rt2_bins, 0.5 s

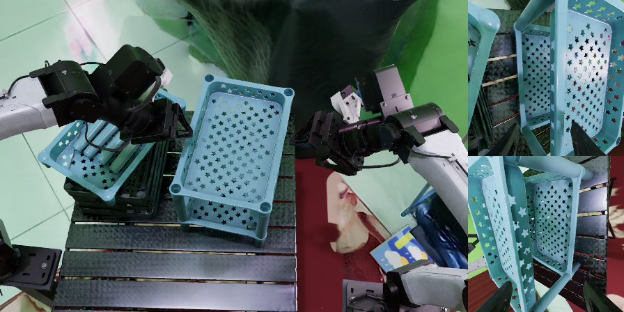R 220 -189 209, 12 67 -73, -11 -73 -68, 74. L 224 60 219, 22 -52 -83, -10 -86 51, 55. Camera -220 -93 988, 47 5 -88, 11 -99 0

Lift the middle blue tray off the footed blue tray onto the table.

0 128 124 83 128 129 131 79 129 128 127 130 128 129 105
